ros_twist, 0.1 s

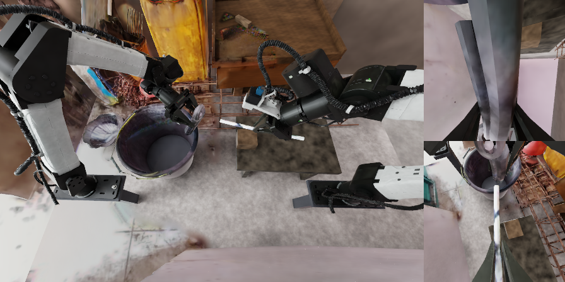R 158 -119 453, 11 58 -81, 97 -25 -4, 12. L 214 66 401, -52 -77 -37, 84 -54 -6, 46. Camera -88 -2 872, 43 3 -90, 3 -100 -1

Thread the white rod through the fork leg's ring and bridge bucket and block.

right_twist: {linear: {x: 0.014, y: 0.036, z: 0.014}, angular: {x: 0.04, y: -0.01, z: -0.01}}
right_gripper: {position: 0.000}
left_twist: {linear: {x: 0.011, y: 0.015, z: -0.003}, angular: {x: 0.00, y: 0.11, z: 0.12}}
left_gripper: {position: 0.030}
